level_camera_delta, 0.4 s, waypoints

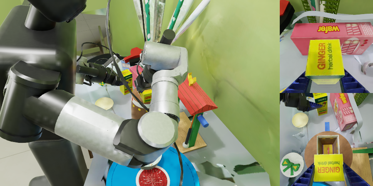R 33 588 678, -17 83 53, 95 0 31, 54. L -79 729 920, 71 53 47, 55 0 -83, 47. Camera 851, 0 67 75, 100 0 0

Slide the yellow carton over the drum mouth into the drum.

R500526500499500500459 L501499500500501500454
